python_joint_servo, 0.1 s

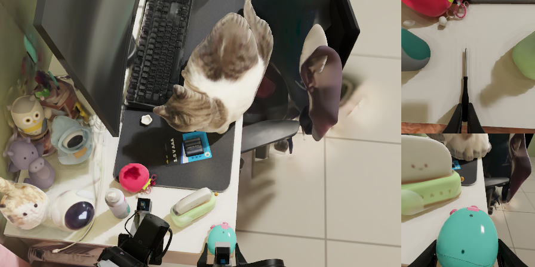R joints 92 115 33 -32 70 114, 155 -54 14, 94 -11 -31, -12 -99 0, 69. L joints -39 64 18 -19 -15 -24, 198 129 16, 49 -5 -87, -19 -98 -5, 9. Camera -115 27 1219, 43 -5 -90, -11 -99 0
right.servo_j([1.598, 2.004, 0.579, -0.557, 1.226, 1.993])
right.gripper.move(0.069)
left.servo_j([-0.672, 1.114, 0.307, -0.324, -0.266, -0.416])
left.gripper.move(0.009)

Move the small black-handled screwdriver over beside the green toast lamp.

right.gripper.move(0.066)
left.servo_j([-0.671, 1.109, 0.289, -0.267, -0.227, -0.413])
left.gripper.move(0.005)
